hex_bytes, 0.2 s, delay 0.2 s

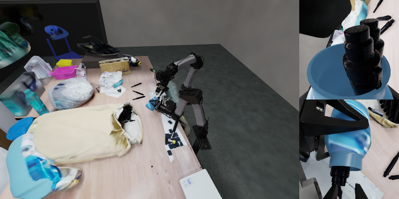R 82 792 908, -37 91 -20, -83 -23 51, 26. L 28 846 855, -79 5 61, 29 91 31, 83. Camera 954, 0 68 73, 100 0 0

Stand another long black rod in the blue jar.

70C9237BD7E2877886B858008008008008008008B5
